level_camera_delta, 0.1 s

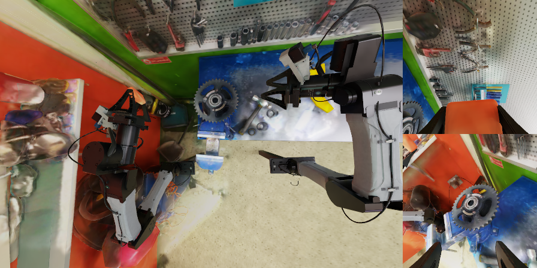R 116 481 158, -89 43 15, 37 50 78, 65. L -274 379 125, 12 10 99, 8 -99 9, 58. Camera 826, -20 98 4, 98 20 0

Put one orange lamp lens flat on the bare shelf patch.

R539523501493512493501 L467490480501486513486
